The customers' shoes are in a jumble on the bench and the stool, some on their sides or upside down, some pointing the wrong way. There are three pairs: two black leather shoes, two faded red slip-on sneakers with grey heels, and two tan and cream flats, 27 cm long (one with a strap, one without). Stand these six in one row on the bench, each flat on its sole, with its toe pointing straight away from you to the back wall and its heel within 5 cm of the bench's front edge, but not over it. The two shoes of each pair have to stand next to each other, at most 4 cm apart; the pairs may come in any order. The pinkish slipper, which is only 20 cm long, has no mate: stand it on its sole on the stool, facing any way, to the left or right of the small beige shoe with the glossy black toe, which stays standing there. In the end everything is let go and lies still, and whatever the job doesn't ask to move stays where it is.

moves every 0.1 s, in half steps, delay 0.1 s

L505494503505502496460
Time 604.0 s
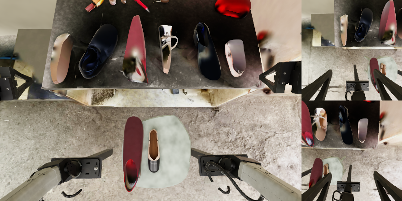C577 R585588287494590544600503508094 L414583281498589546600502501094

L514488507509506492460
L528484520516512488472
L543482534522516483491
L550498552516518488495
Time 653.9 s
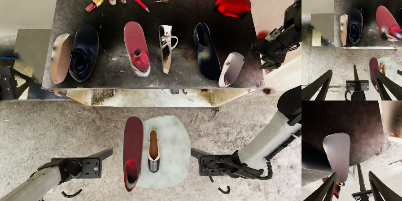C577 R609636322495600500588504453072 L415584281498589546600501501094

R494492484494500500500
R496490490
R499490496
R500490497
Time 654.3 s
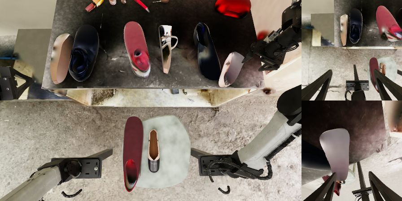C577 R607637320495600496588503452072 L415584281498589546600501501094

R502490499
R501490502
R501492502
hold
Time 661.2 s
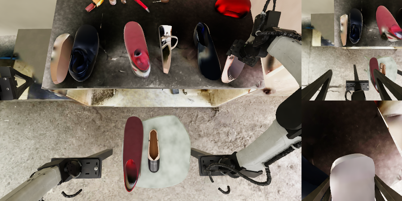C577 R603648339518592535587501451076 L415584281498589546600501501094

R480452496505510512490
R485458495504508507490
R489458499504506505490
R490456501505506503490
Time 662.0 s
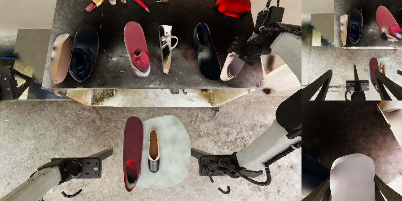C577 R601646339515593533584506447076 L415584281498589546600501501094

R493468504506500500490
R496482501
hold
R502506499
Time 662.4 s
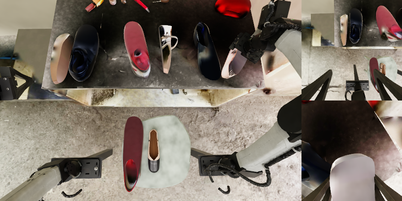C577 R600641340515592536584508446076 L415584281498589546600501501094

R502508499
R502508499
R500508500
R500508500
R502508499
R500508500
R500508500
R500506500
R502506499
R500506500
R500506500
R500506500
R500506500
R493504504502498506490 L504500502501508502500
R484504509505496512490 L507498502503516503500
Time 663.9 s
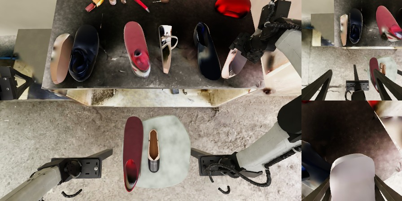C577 R600641340514592536584508446076 L415584281498589546600501501094

R463498519511494525490 L515494505507534508500
R447492530519492537490 L525490507509552508500
R426480540526490554490 L539486514515572511500
R411472547531488566490 L550480518520584511500
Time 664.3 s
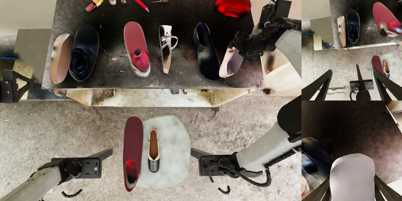C577 R594640342502592540584520450076 L416583281501589546599506486094

R398458551533488572490 L560478527527590513500
R393446553536490575490 L567476532533594514500
R388436554539500569490 L577480540540594513500
R387430553542508561490 L588486543545592512500
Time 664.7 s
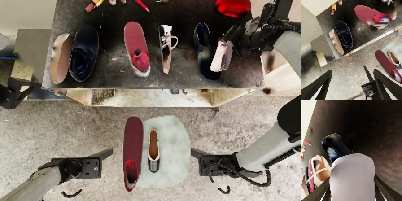C577 R581637348473582550575551457076 L421582284514585551585516450094

R380420551551522546490 L596498544546590505500
R375400558563532533490 L599496544551586498500
R384382561575542528490 L603494546556582491500
R397376565579550527490 L606494546559582486500
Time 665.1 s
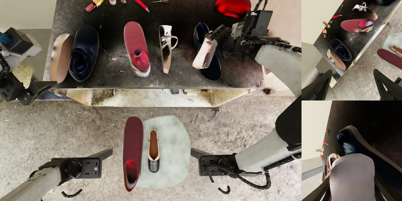C577 R561635351462567564559570461076 L432586290534577554558528424094

R418378558578552533490 L610492545562578480500
R434372552578550538490 L610490545565576478500
R439362537569530549490 L612488541571572475500
R437354525563510554490 L612488541573570474500
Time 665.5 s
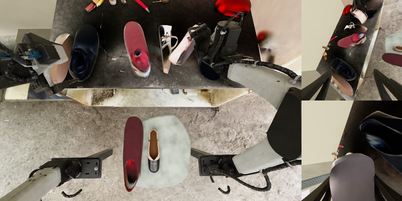C577 R542629355467545583545585472076 L446591297557562554532543416094

R435362504548484556490 L609490538576568474500
R426378485536464556490 L609488538578564474500
R414398458523444551490 L607492535578564474500
R405408439518432548490 L607494529580562476500
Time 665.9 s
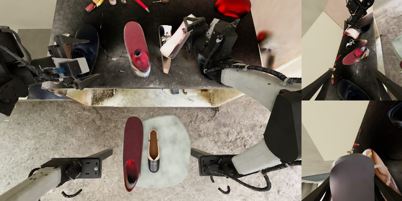C577 R532616355455523587524596487076 L461596304578539549514565425094

R412420428513430539490 L606492525581560477500
R420428423510432533490 L604492516582558479500
R437436430508440528490 L604494510585548485500
R451442437510448523490 L603498506587536491500
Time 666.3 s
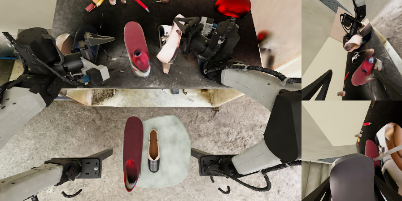C577 R520610347428513569509599491076 L476601311592518535504585447094

R464448449510460518490 L599500501581514502500
R474454461510468515490 L593502504573496508500
R486460475512478511490 L580500513556482510500
R491462484513486509490 L569506525540474510500
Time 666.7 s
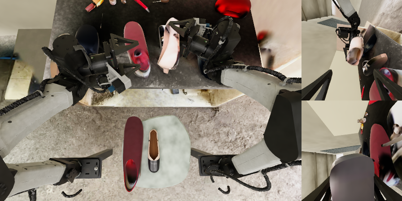C577 R515607340416508554503599490076 L494602311596506529499598480094

R498464491514492507490 L549512532522478507500
R499468496514496507490 L536510532513484502500
R502470499512498505490 L519500528508488501500
R502470499512498505490 L510488523509492498500
